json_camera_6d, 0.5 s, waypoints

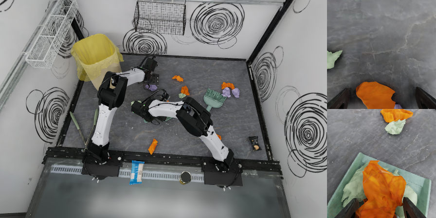R 0 3 1030, 38 -17 91, 83 49 -26, 58. L -93 -188 1163, 3 -3 100, 100 5 -3, 85. Camera 945, 1 -48 -88
{"right": {"position": [0.000, 0.003, 1.030], "rotation": [0.399, -0.856, -0.330, 0.834, 0.488, -0.259], "gripper": 0.058}, "left": {"position": [-0.093, -0.188, 1.163], "rotation": [0.050, -0.998, -0.034, 0.998, 0.051, -0.029], "gripper": 0.085}}

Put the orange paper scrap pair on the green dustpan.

{"right": {"position": [-0.001, 0.002, 1.030], "rotation": [0.407, -0.854, -0.325, 0.834, 0.492, -0.248], "gripper": 0.082}, "left": {"position": [-0.094, -0.184, 1.164], "rotation": [0.051, -0.999, -0.015, 0.998, 0.051, -0.030], "gripper": 0.045}}
